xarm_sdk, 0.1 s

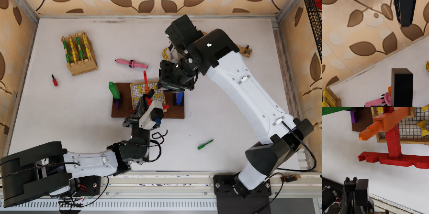R 280 -22 251, -3 49 -87, -3 -87 -49, 21. L 260 42 195, 100 -2 0, -2 -86 -51, 7. Camera 7 -18 856, 33 0 -94, 0 -100 0
right.set_servo_cartesian([279.7, -21.8, 251.2, -150.7, 2.2, -0.5])
right.set_gripper_position(170)
left.set_servo_cartesian([259.8, 42.2, 194.5, -90.2, -59.4, -90.9])
left.set_gripper_position(59)

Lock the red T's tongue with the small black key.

right.set_servo_cartesian([281.4, -7.8, 249.3, -148.6, -0.3, -0.9])
right.set_gripper_position(174)
left.set_servo_cartesian([259.8, 42.0, 194.8, -90.2, -59.6, -90.9])
left.set_gripper_position(0)
